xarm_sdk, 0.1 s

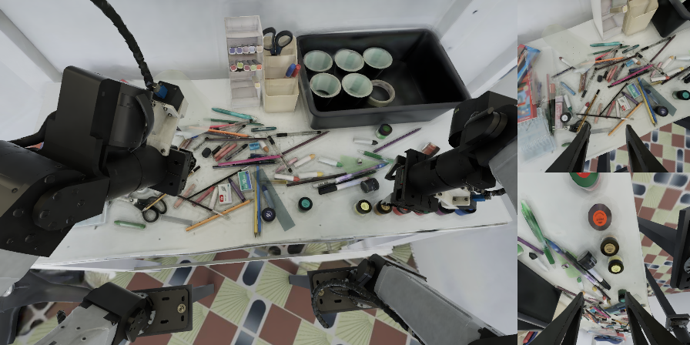R 181 -302 103, 13 11 -99, -92 40 -7, 55. L 245 108 188, 51 -23 -83, -41 -91 0, 46. Camera 47 -2 564, 39 -7 -92, -10 -99 3
right.set_servo_cartesian([181.0, -301.7, 103.5, -175.8, 8.9, -112.7])
right.set_gripper_position(503)
left.set_servo_cartesian([245.4, 108.4, 188.4, -179.9, -33.8, -24.1])
left.set_gripper_position(423)

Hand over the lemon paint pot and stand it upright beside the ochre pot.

right.set_servo_cartesian([171.7, -327.8, 150.8, -177.7, -7.3, -98.1])
right.set_gripper_position(512)
left.set_servo_cartesian([245.5, 108.6, 188.3, -179.9, -33.7, -24.1])
left.set_gripper_position(433)
